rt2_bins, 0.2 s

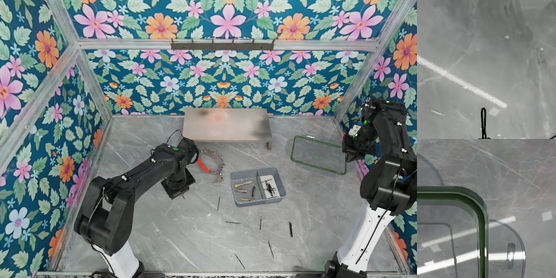R 384 -441 155, -2 1 -100, -34 -94 0, 1. L 281 168 89, 4 -2 -100, 57 -82 4, 1. Camera -117 69 886, 63 0 -78, 0 -100 0

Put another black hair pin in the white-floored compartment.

0 128 128 128 128 128 128 255 128 127 128 128 128 128 255
